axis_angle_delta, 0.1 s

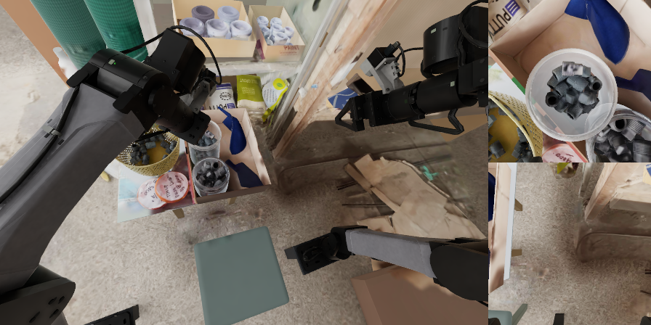R 272 -369 308, 47 -1 -88, 0 -100 1, 92. L 372 -5 224, 35 -30 -89, -71 -71 -4, 36. Camera 79 27 623, 38 -27 -88, -31 -94 16

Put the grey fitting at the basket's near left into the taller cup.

done
